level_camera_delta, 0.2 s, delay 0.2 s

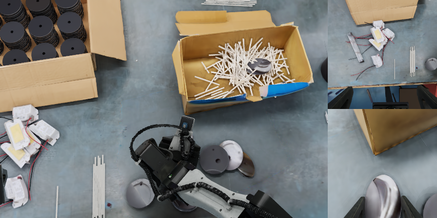R 50 1055 279, 21 70 68, 96 -1 -28, 52. L -347 760 135, -1 90 44, 100 -2 5, 94. Camera 1071, 0 94 33, 100 0 0

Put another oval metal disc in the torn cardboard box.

R499449495498499499459 L500500500
